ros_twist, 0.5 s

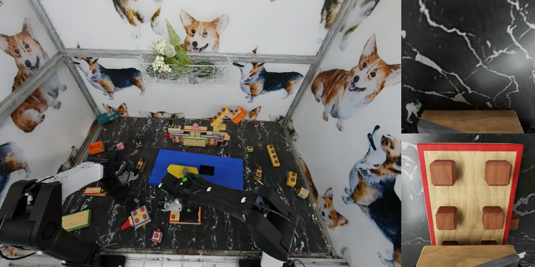R 180 -21 59, 0 -1 -100, 100 -1 0, 63. L 255 290 16, 0 0 -100, -53 -85 0, 85. Camera -49 -51 803, 65 0 -76, 2 -100 2

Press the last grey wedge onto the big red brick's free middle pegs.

right_twist: {linear: {x: -0.002, y: -0.004, z: -0.027}, angular: {x: -0.06, y: 0.04, z: 0.00}}
right_gripper: {position: 0.022}
left_twist: {linear: {x: 0.000, y: 0.000, z: -0.001}, angular: {x: 0.00, y: 0.00, z: -0.01}}
left_gripper: {position: 0.023}
